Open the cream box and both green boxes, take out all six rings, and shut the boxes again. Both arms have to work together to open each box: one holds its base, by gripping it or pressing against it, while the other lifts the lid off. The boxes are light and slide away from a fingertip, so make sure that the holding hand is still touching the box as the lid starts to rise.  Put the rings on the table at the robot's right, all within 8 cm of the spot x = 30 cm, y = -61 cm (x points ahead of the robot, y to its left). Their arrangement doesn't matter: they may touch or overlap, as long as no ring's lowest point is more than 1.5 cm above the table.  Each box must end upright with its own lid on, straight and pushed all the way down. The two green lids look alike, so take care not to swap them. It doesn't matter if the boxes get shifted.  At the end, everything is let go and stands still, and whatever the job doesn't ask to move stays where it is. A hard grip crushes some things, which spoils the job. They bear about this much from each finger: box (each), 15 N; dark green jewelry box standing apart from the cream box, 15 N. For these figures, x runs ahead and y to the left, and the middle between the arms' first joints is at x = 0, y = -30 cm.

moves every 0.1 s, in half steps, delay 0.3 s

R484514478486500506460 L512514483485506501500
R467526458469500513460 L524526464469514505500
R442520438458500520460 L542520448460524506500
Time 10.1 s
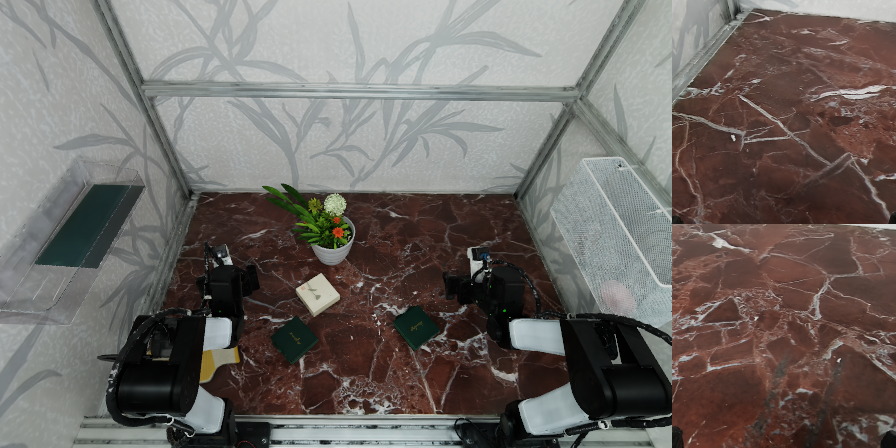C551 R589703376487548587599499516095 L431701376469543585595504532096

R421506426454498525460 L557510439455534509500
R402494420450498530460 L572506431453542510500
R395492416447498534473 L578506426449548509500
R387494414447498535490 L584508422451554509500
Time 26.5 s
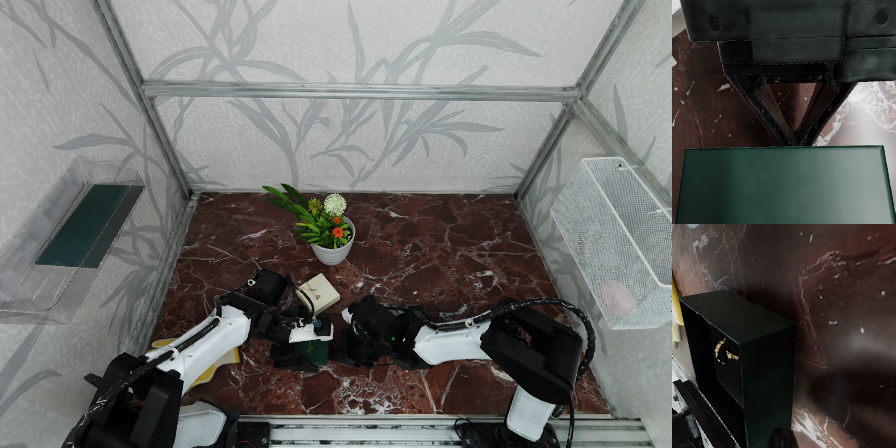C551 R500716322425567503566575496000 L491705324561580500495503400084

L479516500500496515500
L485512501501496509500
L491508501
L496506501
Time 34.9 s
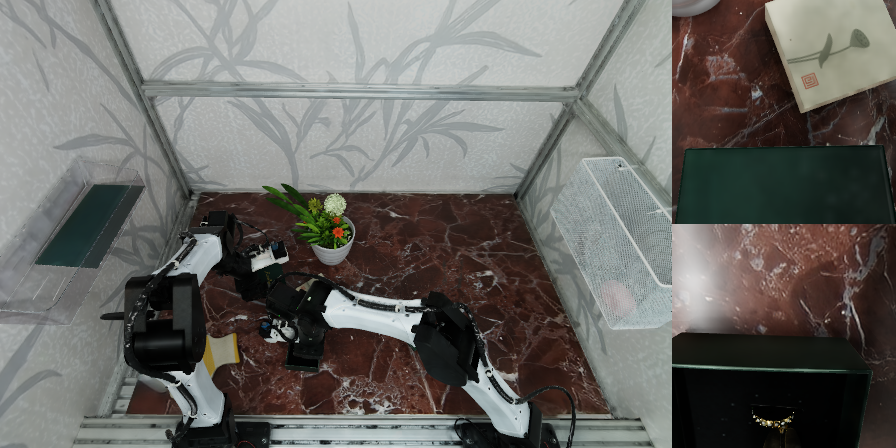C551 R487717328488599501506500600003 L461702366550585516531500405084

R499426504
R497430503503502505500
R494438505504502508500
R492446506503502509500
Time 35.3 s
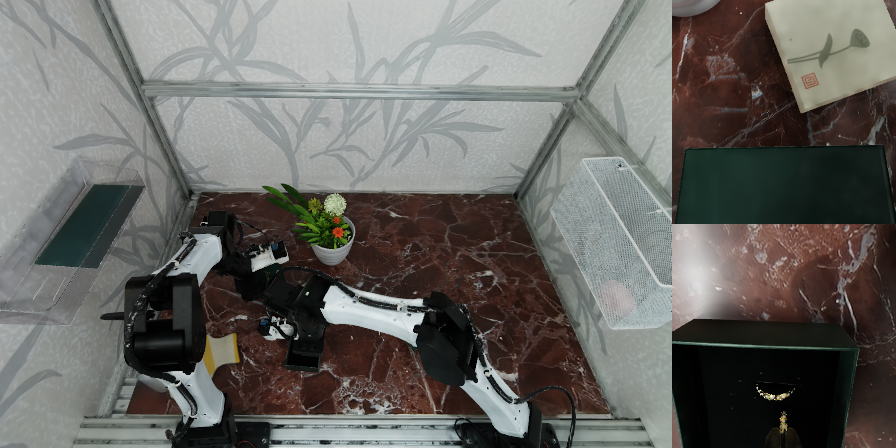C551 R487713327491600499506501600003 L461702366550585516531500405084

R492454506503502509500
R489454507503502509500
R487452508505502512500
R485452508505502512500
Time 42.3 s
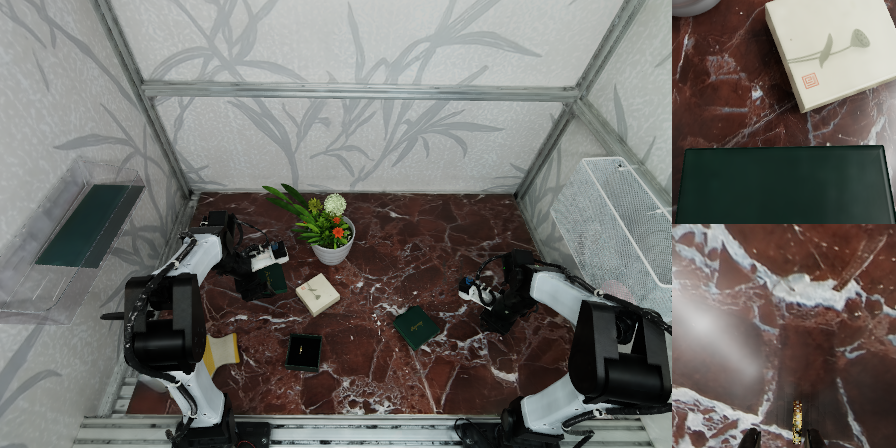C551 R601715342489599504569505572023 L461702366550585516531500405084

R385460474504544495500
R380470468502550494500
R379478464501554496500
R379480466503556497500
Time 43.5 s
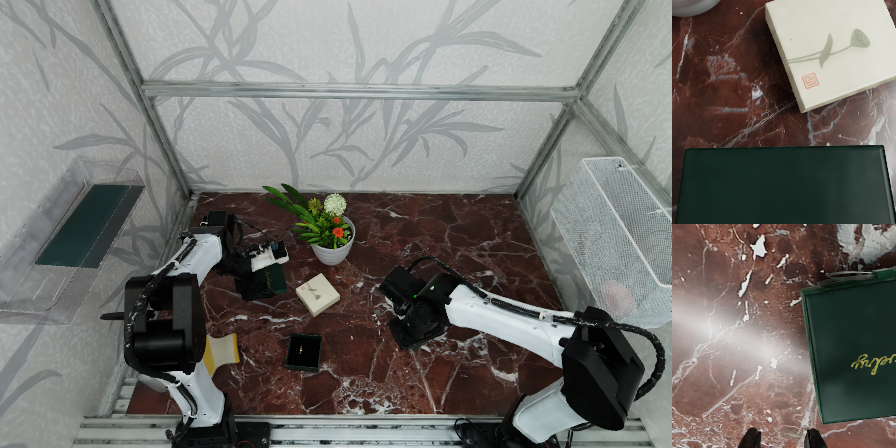C551 R540705327495600508593502536023 L461702366550585516531500405084

R376490473510550495500
R379492472508546494500
R383496471508544494500
R385500472509542492500
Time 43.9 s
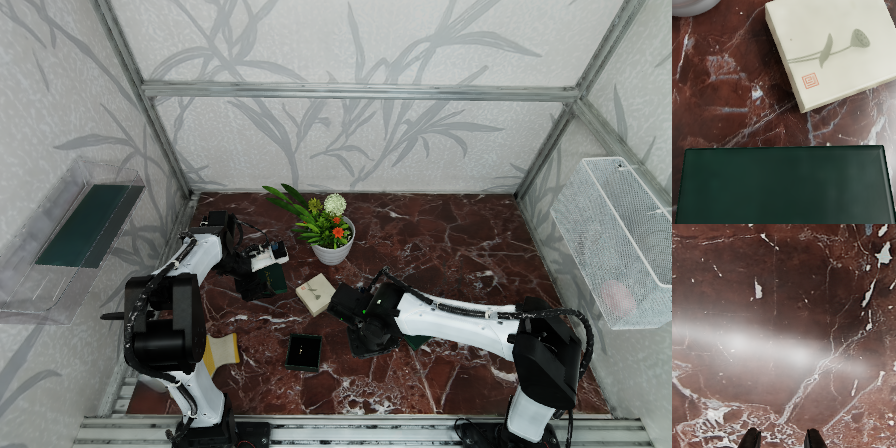C551 R516706322497600509598501517023 L461702366550585516531500405084

R402502473509538490500
R418502474510534488500
R436498484511524493500
R439494493511514499500
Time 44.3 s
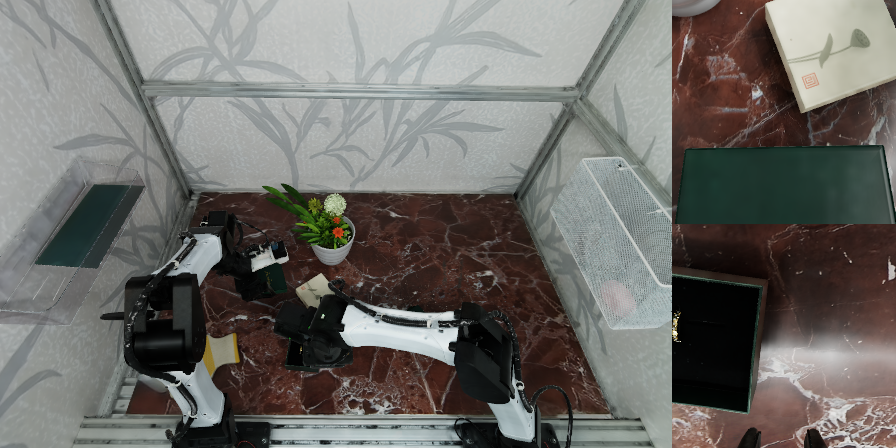C551 R493707316498600509600501501023 L461702366550585516531500405084

R468492502511508499500
R490492505511506497500
R507492504510504495500
R507492504510504495500
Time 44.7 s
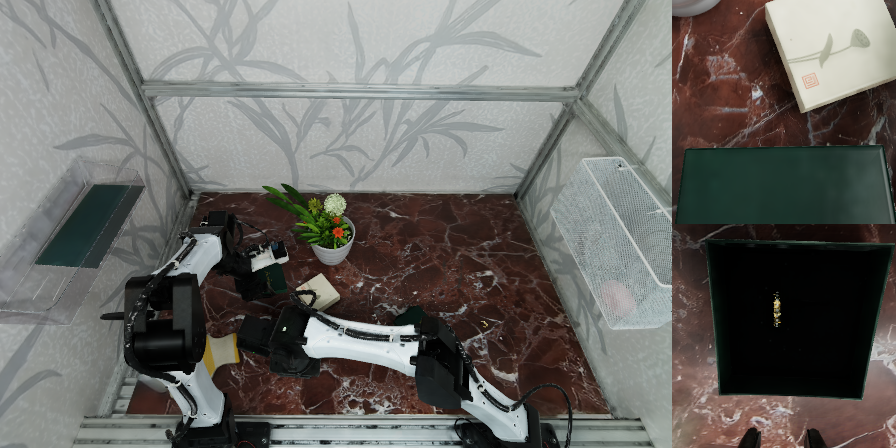C551 R480708314498599510600503493023 L461702366550585516531500405084

R505492506509502497500
R503492505509502497500
R501492504509500499500
R499494504507500498500
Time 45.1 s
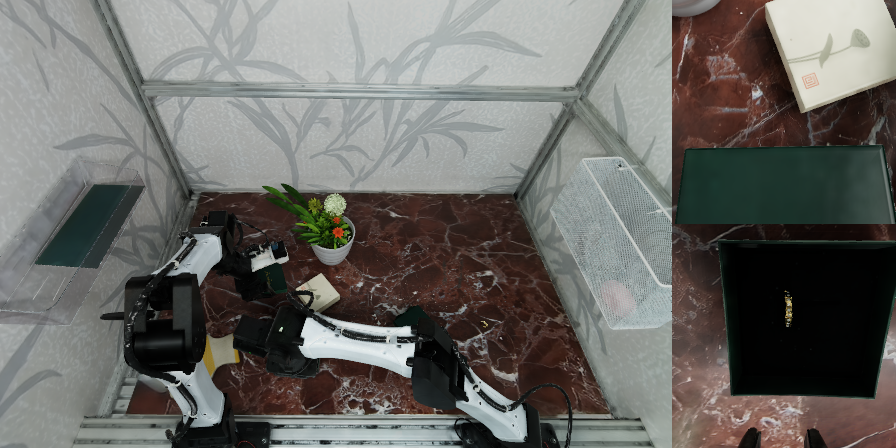C551 R481709314499599511600502491023 L461702366550585516531500405084

hold
hold
hold
R503504499
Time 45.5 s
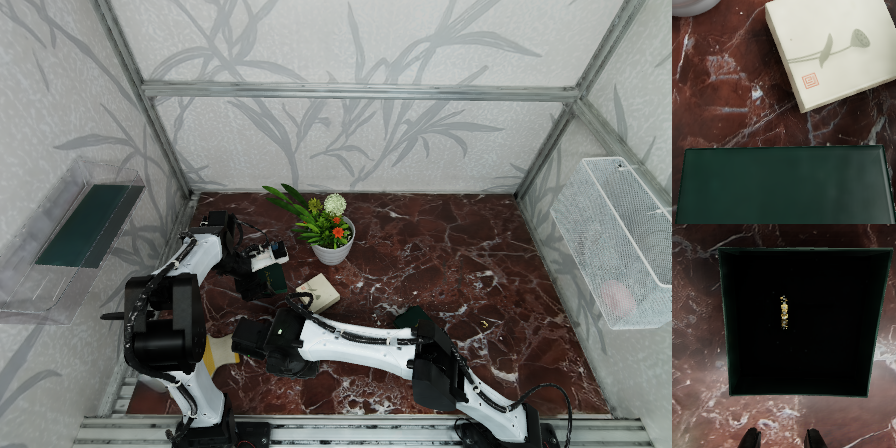C551 R481707314500599515600501491023 L461702366550585516531500405084

R501504498
hold
hold
hold
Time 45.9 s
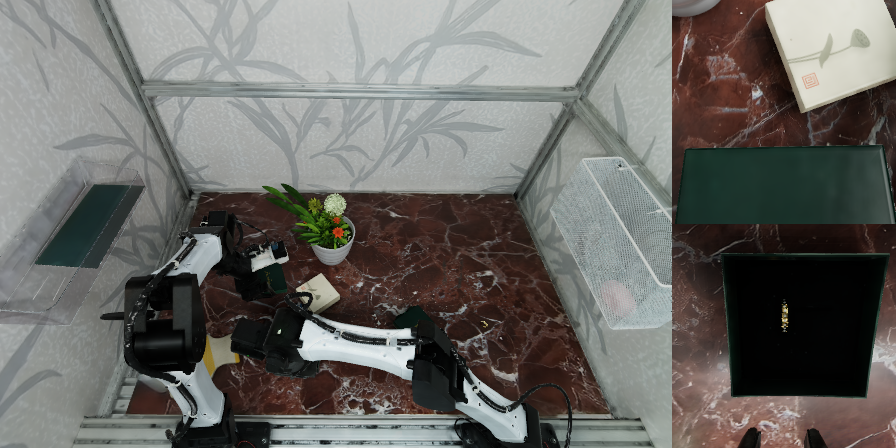C551 R481707314501599515600501491024 L461702366550585516531500405084

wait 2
R503502518498496499500
R506506535497492497500
R508510555497492497500
R509512570497492495500
R508516568497494497500
R501518555497494501500
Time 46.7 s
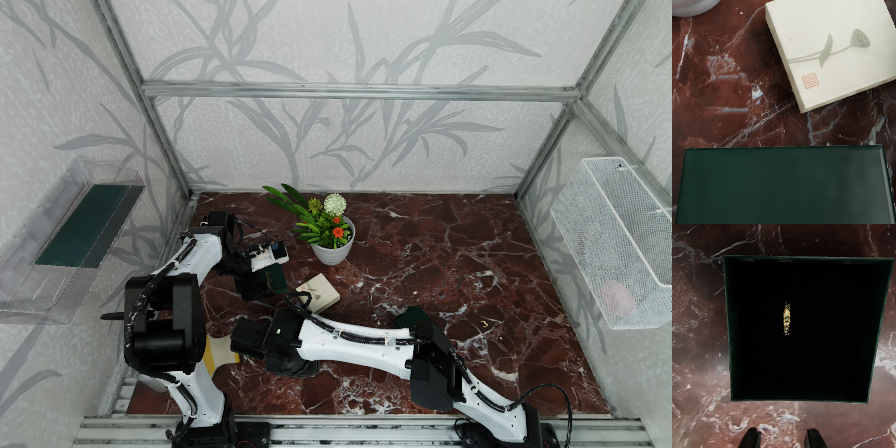C551 R481708317501599515600500494024 L461702366550585516531500405084

R499526531497496501500
R495530517499498504500
R491534508
R494536505
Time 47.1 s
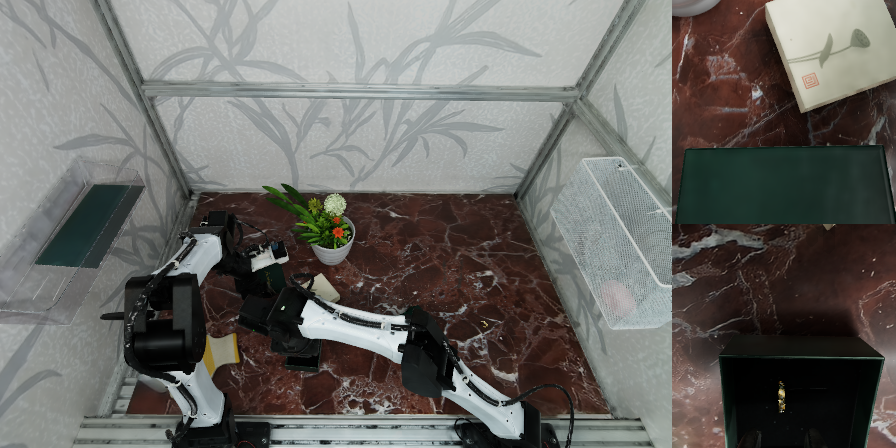C551 R483711327503599515600498493024 L461702366550585516531500405084

R497530503
R501530503497498501500
R503522503
R499510504
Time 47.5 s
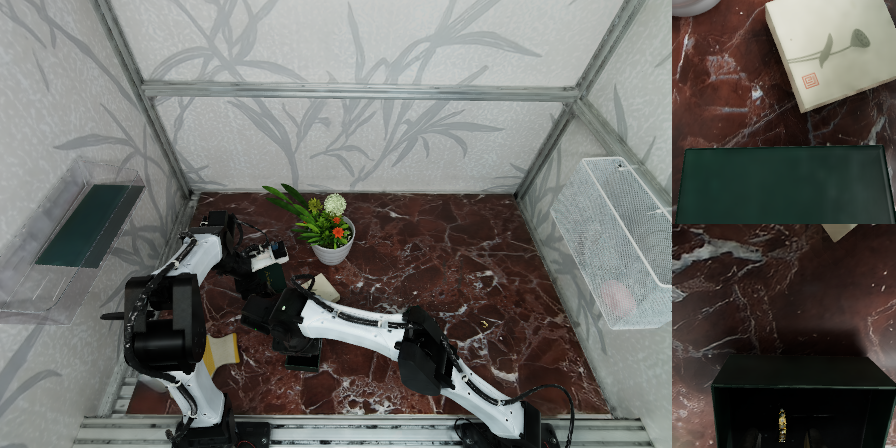C551 R482715328503599515600498493024 L461702366550585516531500405084

R499504504
R499504504
R499504504
hold
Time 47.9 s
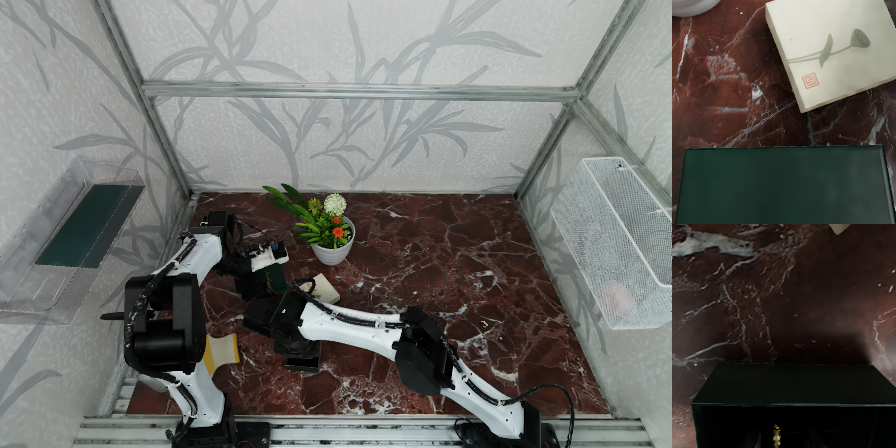C551 R483717327504599515600497493024 L461702366550585516531500405084

hold
R499504497
R499504497
hold
hold
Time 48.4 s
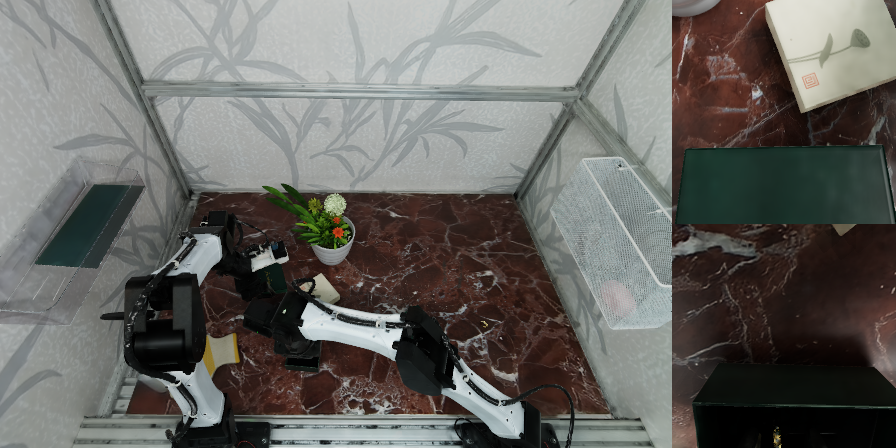C551 R483718327503599515600498495024 L461702366550585516531500405084

hold
R501502498498500499495
R500502500498500499495
R501502498499500497495
R503502499501500498495
R500502500501500498495
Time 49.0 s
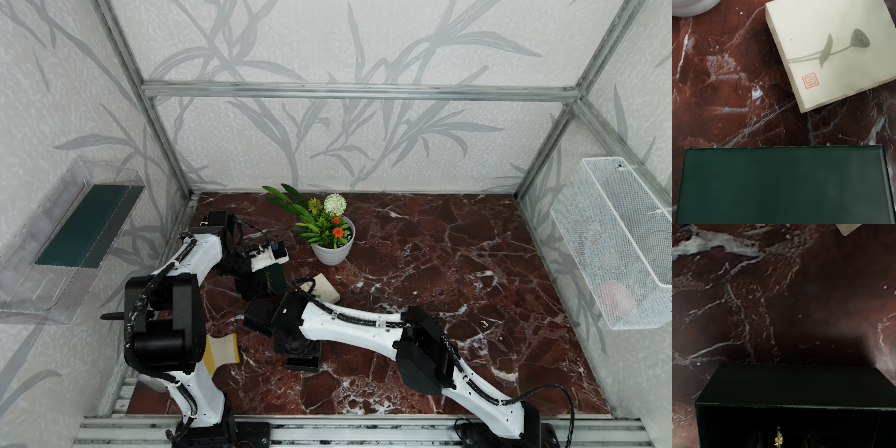C551 R483718328502599514600499495020 L461702366550585516531500405084

R502502501501500498495
R503502499501502498495
R503502499501500498495
R504502501501500498495
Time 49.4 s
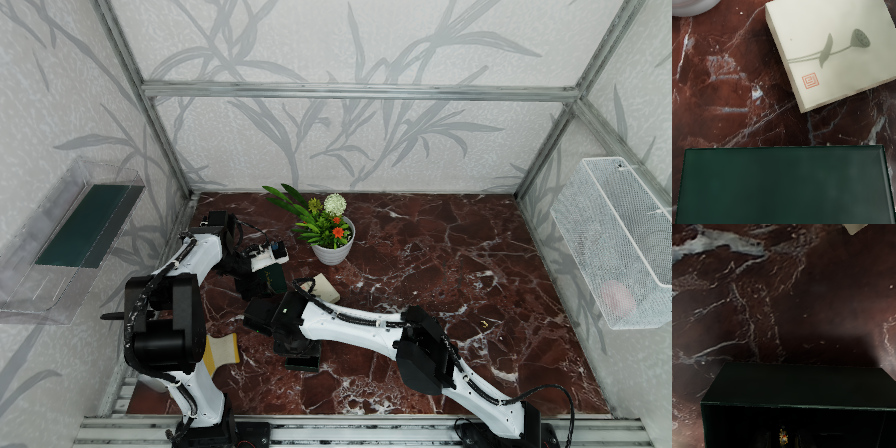C551 R482718327501599514600499495013 L461702366550585516531500405084

R504502501501502498495
R504502501501502498495
R504502499
R504502501
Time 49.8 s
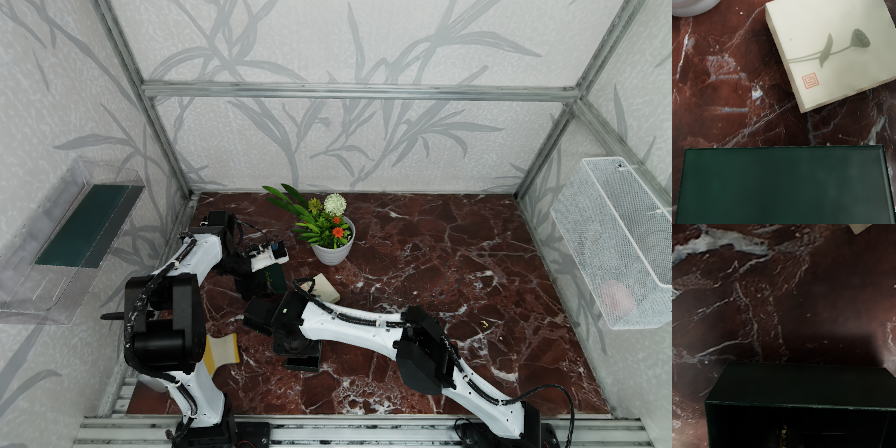C551 R482718327501599514600500495003 L461702366550585516531500405084

R504502501
R504502501501500498508
R499492502
R497484503
R497466503
R499448504
R501432503
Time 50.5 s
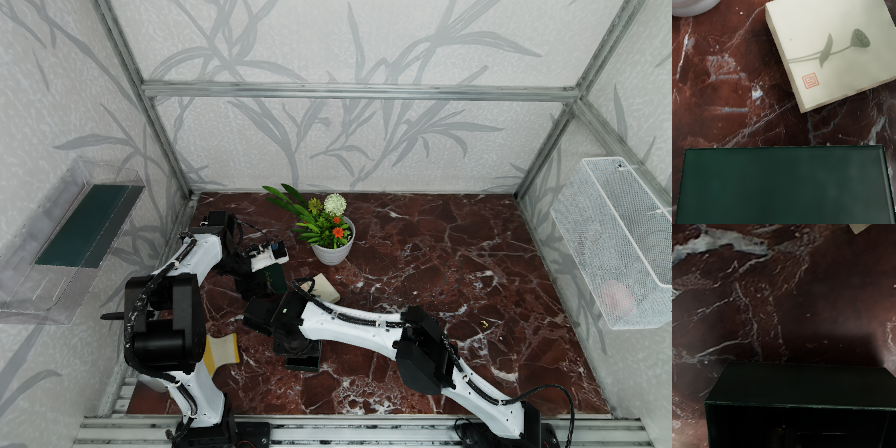C551 R482718327502599513600499495003 L461702366550585516531500405084

R501420503
R502430501504500508500
R502440501505500510500
R499454502505500510500
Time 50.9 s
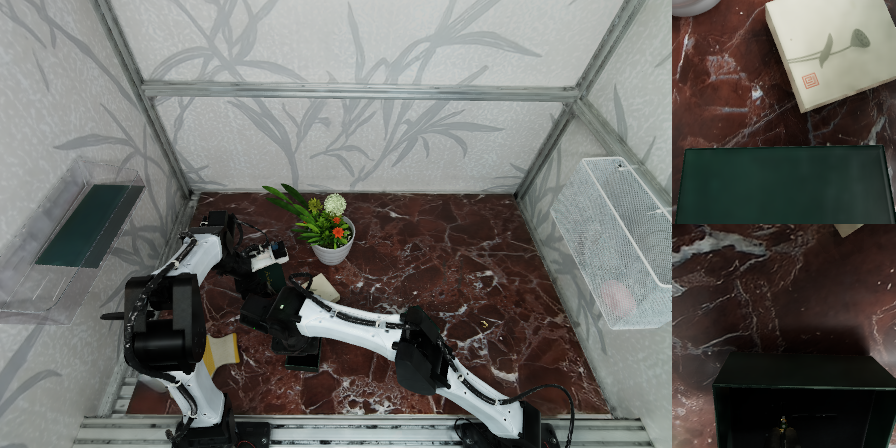C551 R482713327504599513600497495003 L461702366550585516531500405084

R494448505505500512500
R485438508507500517500
R485436508507500517500
R483438507507500517500
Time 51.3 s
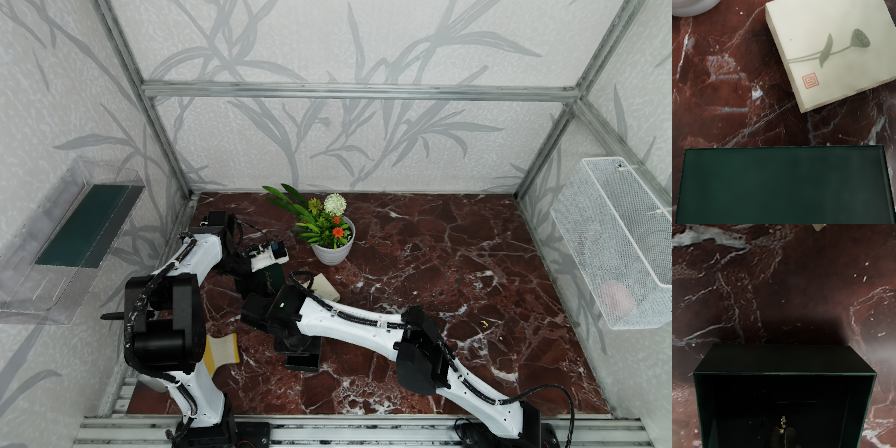C551 R485713326507599511600493495003 L461702366550585516531500405084

R485438508507500517500
R485440508507500517500
R487452506506500513500
R490476505504500508500
R492500504
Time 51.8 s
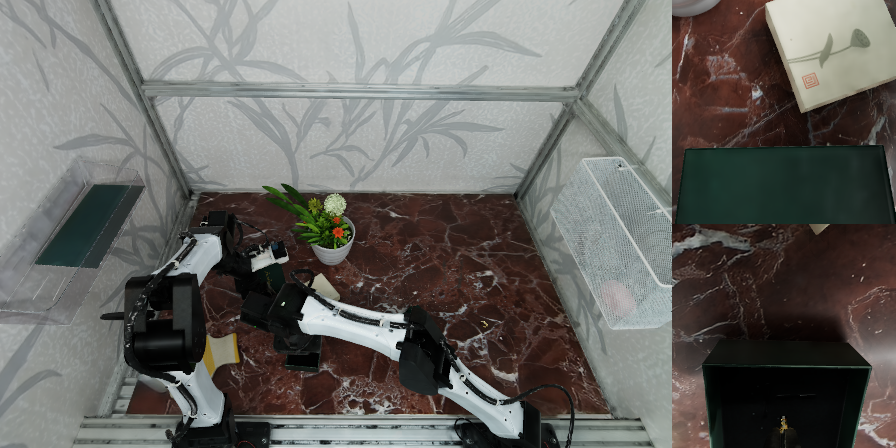C551 R484708327503599513600497495003 L461702366550585516531500405084

R497510501
R499512502
R499512502
R500514500
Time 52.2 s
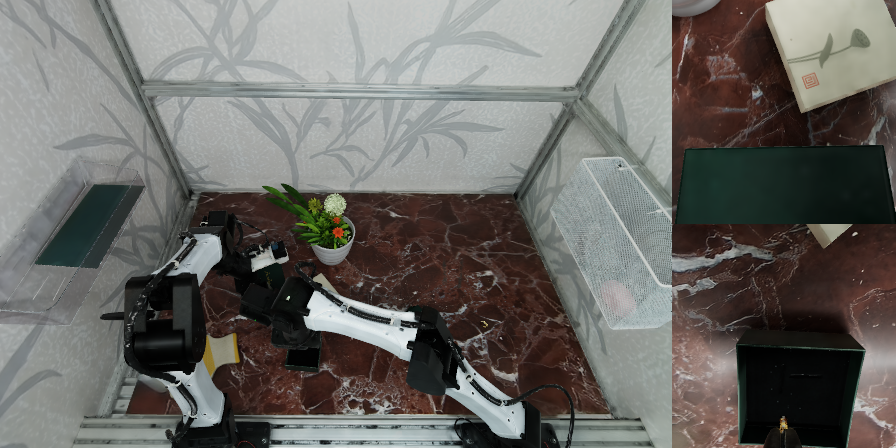C551 R482703327499599515600502495003 L461702366550585516531500405084

R500514500
R502516501
R503516499
R503514499
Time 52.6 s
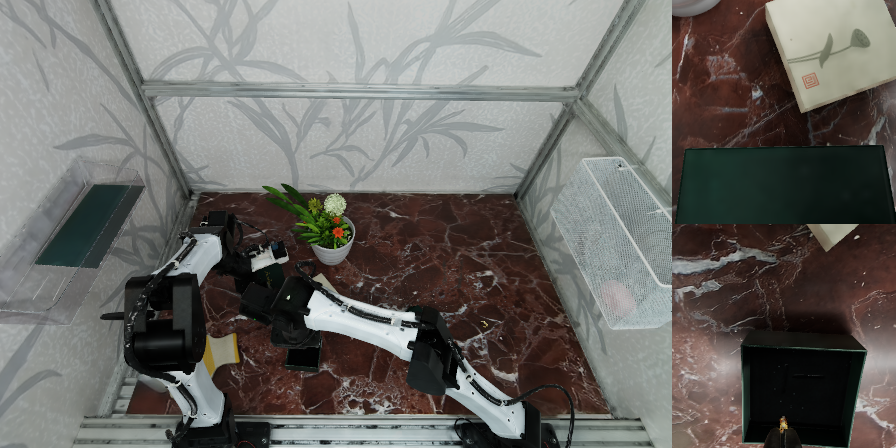C551 R482703328499599515600502495003 L461702366550585516531500405084

R501508498
R502504501
hold
hold
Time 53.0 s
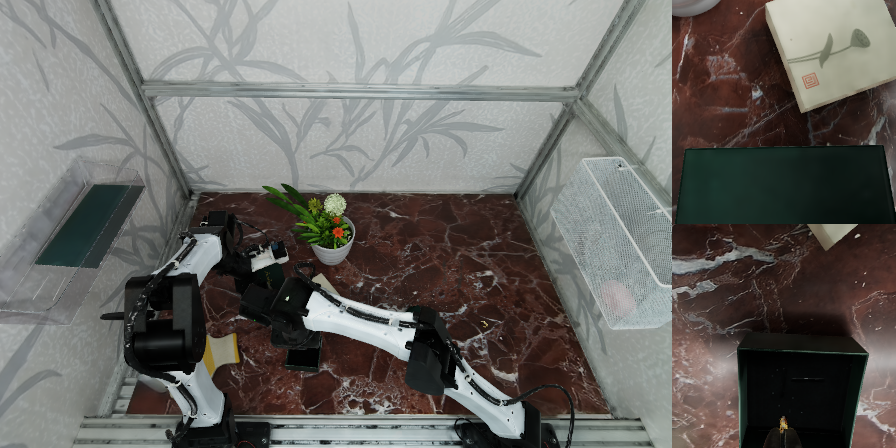C551 R482705328500599515600501495003 L461702366550585516531500405084

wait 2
R513494506501498503500 L512494481504508493500
R525486514502498507500 L525488462509518486500
R560472521502500507500 L539482431514528477500
R580436534506504514500 L549470411520536471500
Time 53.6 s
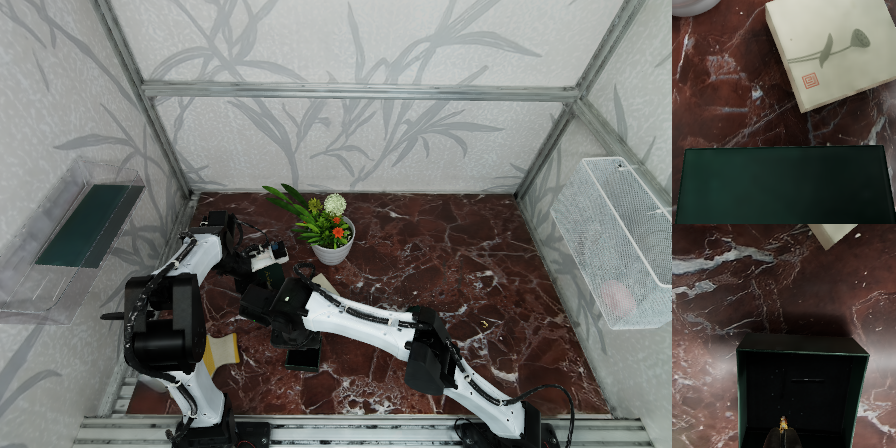C551 R482706328500599515600501495003 L461702366550585516531500405084

R598416542507512519500 L557466392529542463500
R609420541507518519500 L562468383532546458500
R620440538504520514500 L562478377530544457500
R628456534503520511500 L561482381532540458500
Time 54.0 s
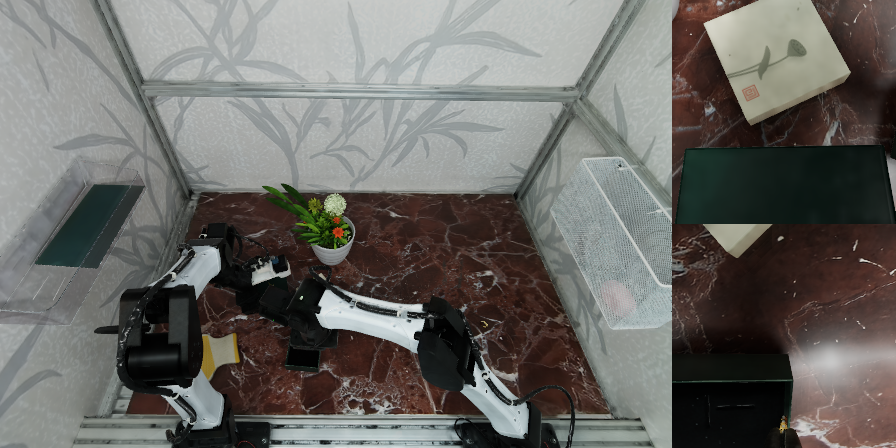C551 R498707330505599513599496491003 L467701353560579513518502402084

R628466532501520509500 L554490397529532463500
R626468532501518509500 L546496414525526468500
R624470531501518509500 L534506446521518475500
R628476528501516509500 L525514462516514482500
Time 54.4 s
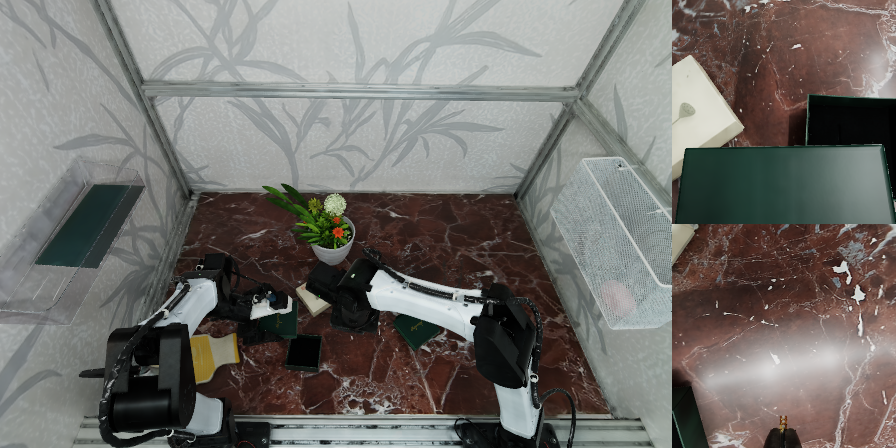C551 R522702337506599512597497476003 L474700333575566508500512401084

R628480526501516509500 L517520480512508487500
R629480524502514507500 L512524489509506492500
R626480527502514507500 L509514490502504492500
R626482527502514507500 L510506488498504493500
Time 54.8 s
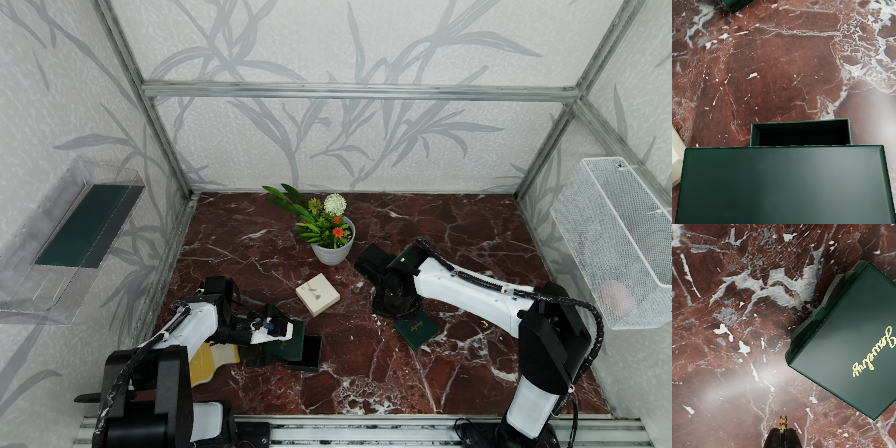C551 R545700343508599511592496462003 L477704326580559507495518402084

R619490529504514508500 L511500487498502493500
R614498530506512508500 L511498487498502493500
R602510530508510507500 L511498487498502493500
R595520532510510507500 L510496488498502493500
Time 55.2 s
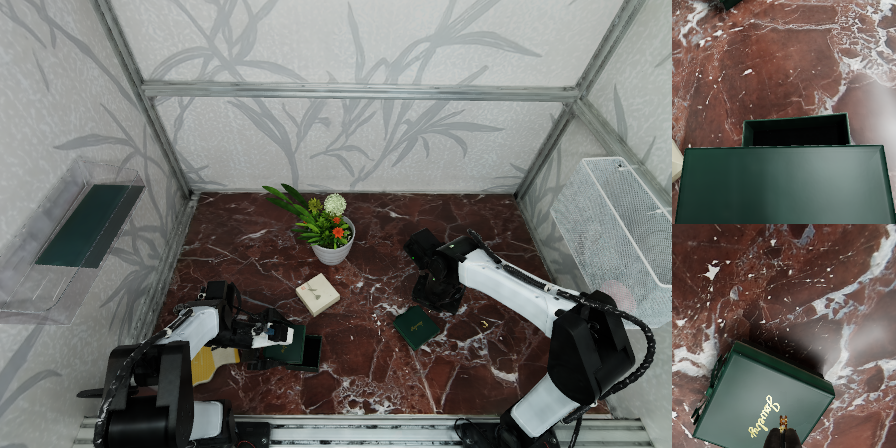C551 R569699348510599509585496448003 L477706326580559507495520402084

R589526530511510506500 L511496487498502493500
R590528533511510506500 L511496487498502493500
R574532530511510506500 L508496488498502493500
R561538526509508505500 L506494494
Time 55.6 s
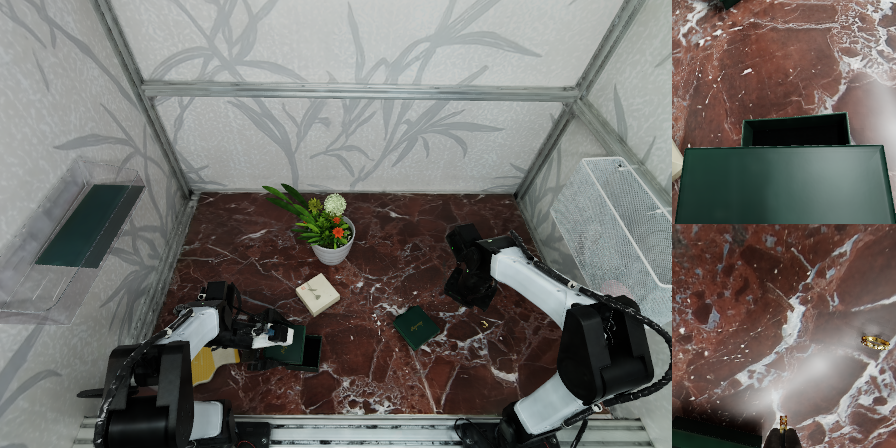C551 R588704352511599507578496438003 L477706325580559507495520402084

R533544521507502504500 L503496497
R516546522509500505500
R501544511505498506500
R497542497500498506500
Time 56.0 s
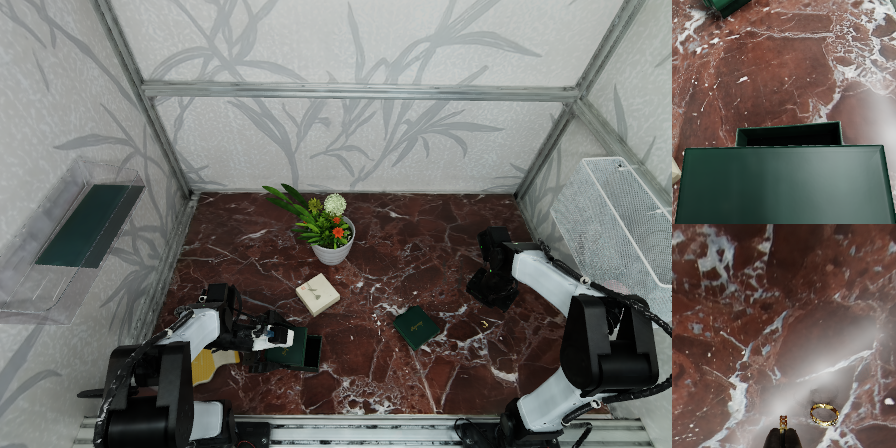C551 R601710354512599508572497430003 L478705324582557507495519402084

R493526496500496506500
R494510498501496504500
R492500504503496505500
R492498504503498505500
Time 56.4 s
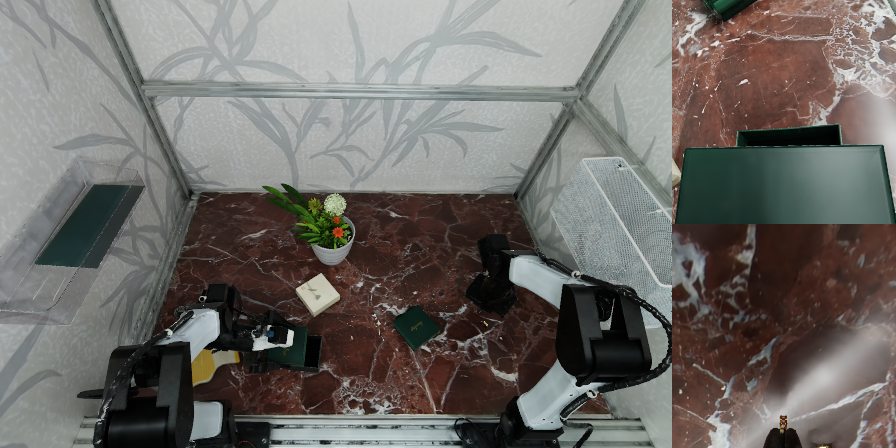C551 R602718354512599507572496431003 L479705324582556507495519402084

R492498504503498505500
R493498502503498505500
R495498503
R496498501
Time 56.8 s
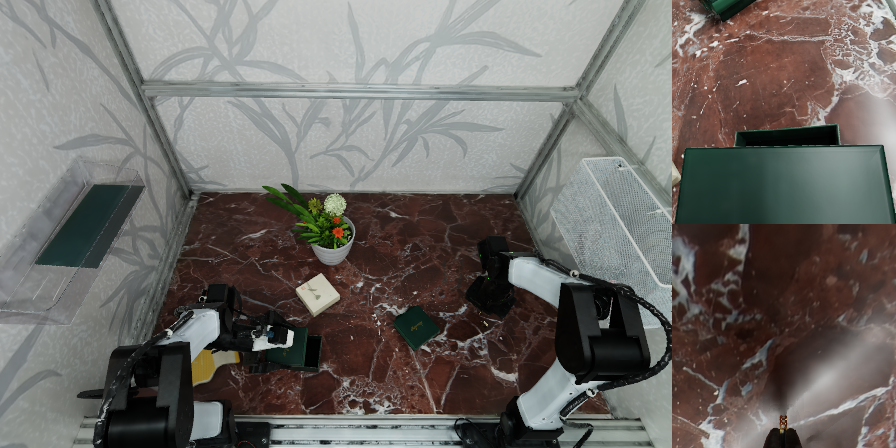C551 R602718354512599507572497431003 L479705324582556506495519402084

hold
hold
hold
hold
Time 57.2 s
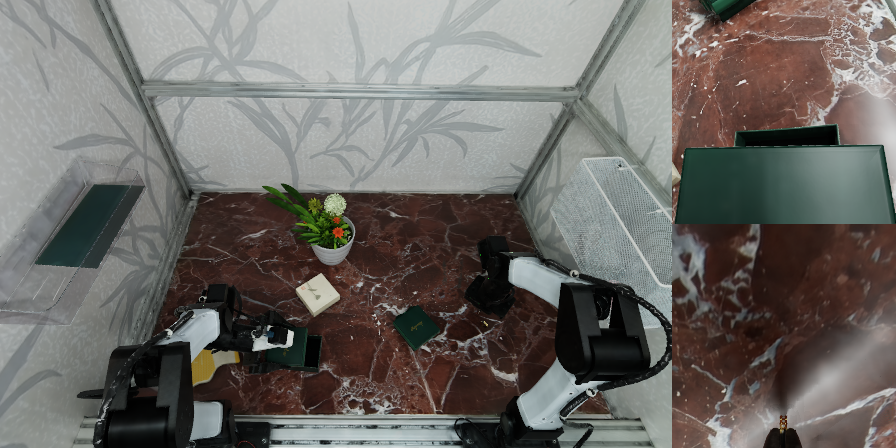C551 R601718355510599508573498431003 L479705324582556506495519402084

R500496500
R502496501
R502496501
R500496500
R500496500
R499496502
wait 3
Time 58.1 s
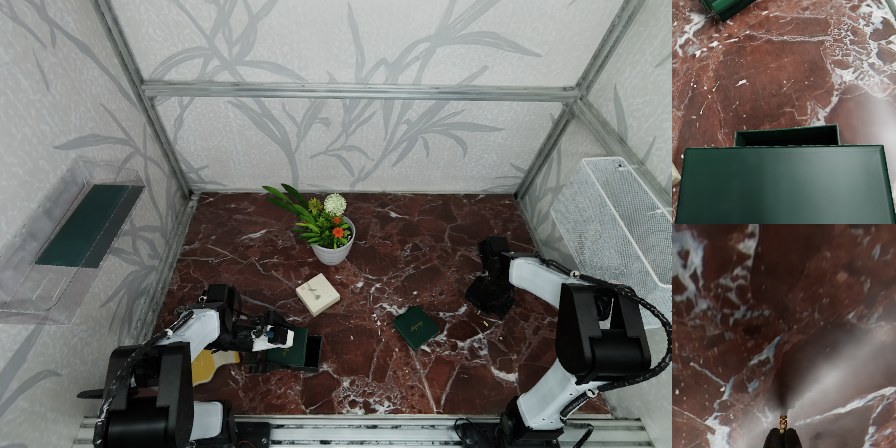C551 R601718354510599508573499431003 L479705324582556506495519402084

R500500500500500500521 L511502499
R500500500500500500521 L522502497501502503500
R500500500500500500513 L530502497
L530502503501498504500
R500478500 L519514512501494504500
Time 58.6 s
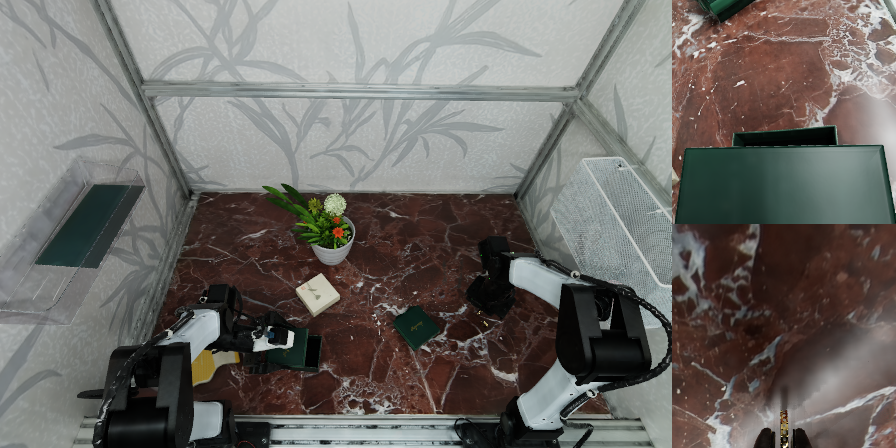C551 R601718354510599508573499431023 L480706323583556504493519402084

R500456500 L508522519501492504500
R487430494 L500528521501492504500
R475416486 L498530518501494504500
R453426464 L499528516
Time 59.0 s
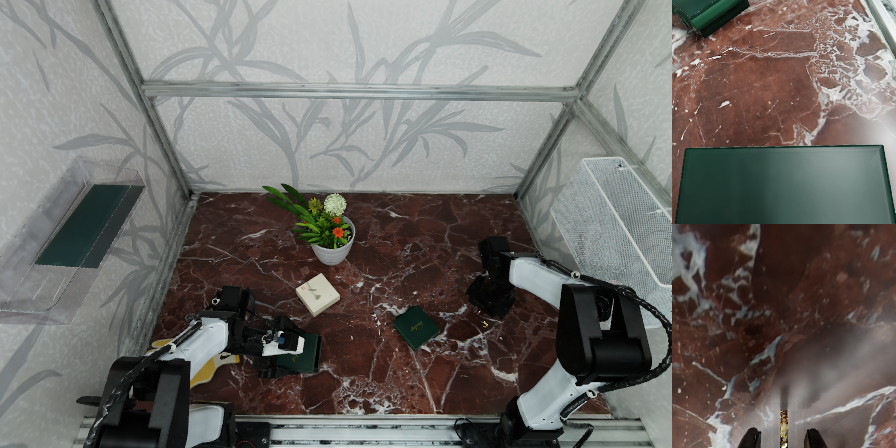C551 R601716354510599508573499431023 L485707321582557503491519402084

R433440447 L500526515
R438460445492502498500 L500518515
R454470452492506498500 L498512514
R481484469495508496500 L498506514
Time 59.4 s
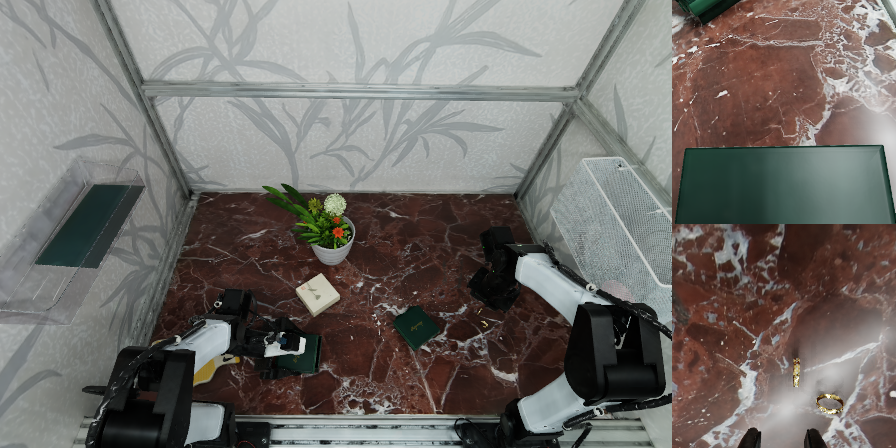C551 R595704352508599512574502433023 L485710322582557504492518402084

R497492484495508496500 L496506511
R502496492497506495500 L497506510
R503498497499504496500 L497506510
L497504510
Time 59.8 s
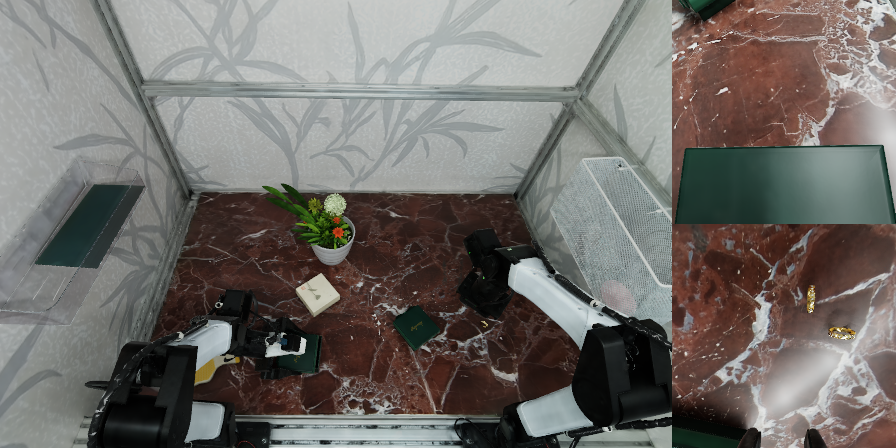C551 R588700346508599510574501433023 L485711322582557504492519402084

L498502508
L498500506
L501500504
hold
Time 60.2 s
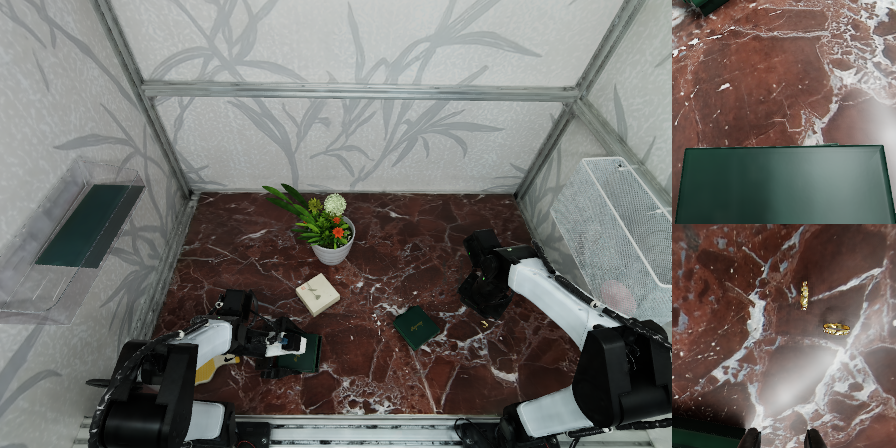C551 R589700346509599510573500432023 L484712323581558505493518402084

hold
hold
hold
hold
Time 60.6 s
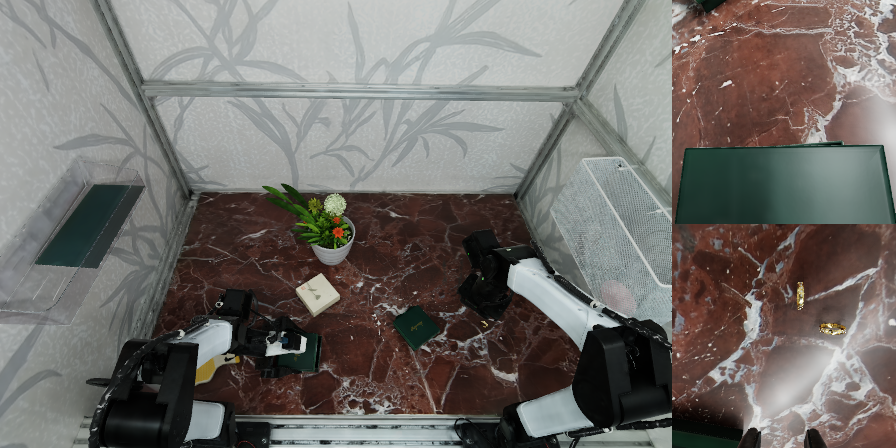C551 R589700346510599509573499431023 L484712323581558506493519402084

L506498502
L510500503
L512500502
L511500504
L512500502
L512500502
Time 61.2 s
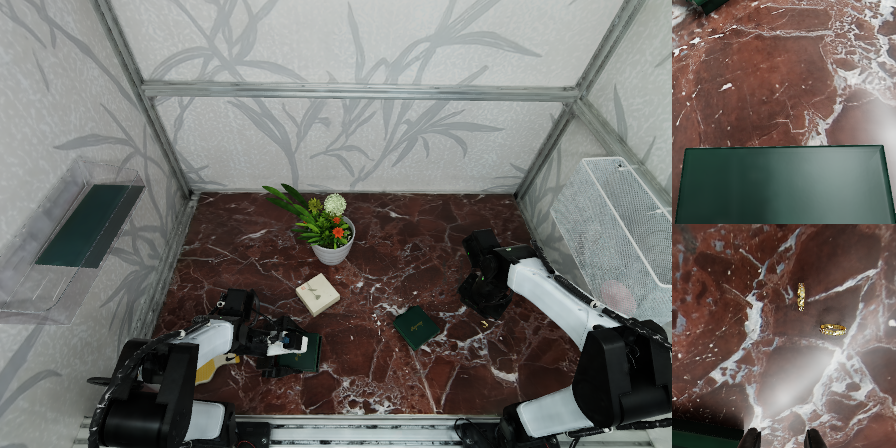C551 R589700346510599510573499431023 L486712324581558505493519402084

L508502507
L505502512
L504502514
L505502518
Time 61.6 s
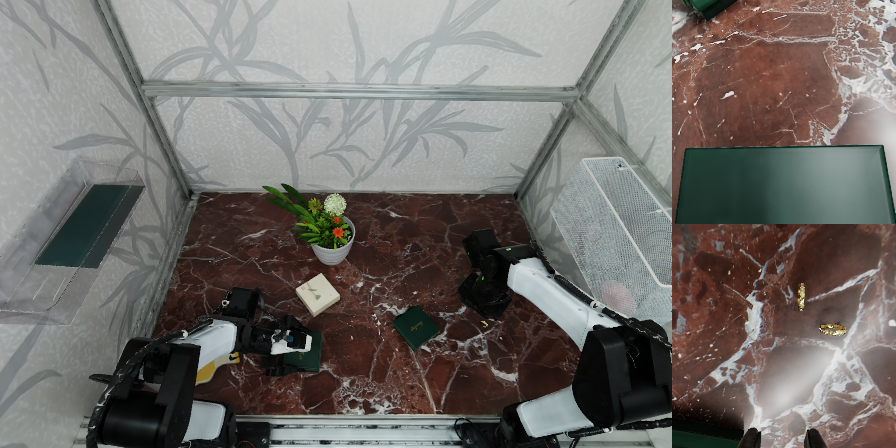C551 R589700346510599510573499431023 L488712324581558505493519402084

L507498517501500503500
L510498516
L510500514500500506500
L507504517498498506500
